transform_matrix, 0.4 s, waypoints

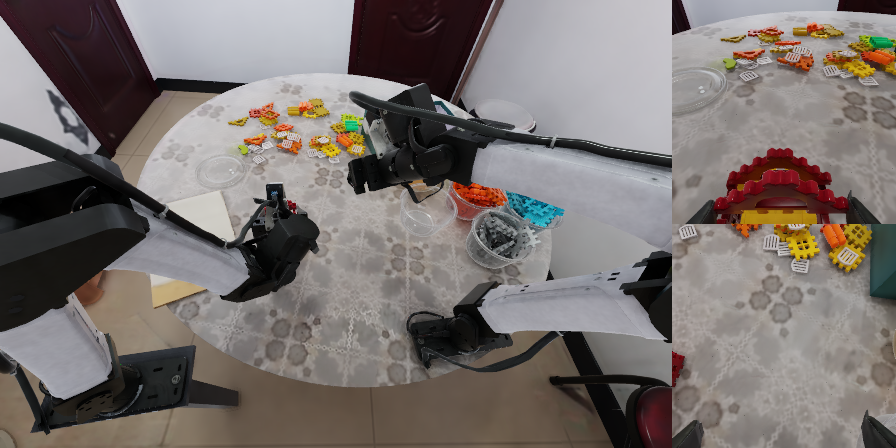R 315 -167 172, 64 16 -75, 26 -97 1, 91. L 302 31 80, 95 -2 -30, -2 -100 2, 71. Camera -79 -1 563, 56 -15 -81, -15 -99 8
right matrix: 0.725 0.258 0.639 0.315 0.199 -0.966 0.165 -0.167 0.660 0.008 -0.751 0.172; gripper: 0.091
left matrix: 0.296 -0.017 0.955 0.302 0.011 -1.000 -0.021 0.031 0.955 0.017 -0.296 0.080; gripper: 0.071

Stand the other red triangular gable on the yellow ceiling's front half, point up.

right matrix: 0.723 0.260 0.640 0.315 0.201 -0.966 0.165 -0.167 0.660 0.009 -0.751 0.173
left matrix: 0.304 -0.020 0.952 0.302 -0.007 -1.000 -0.019 0.031 0.953 -0.001 -0.304 0.072; gripper: 0.067
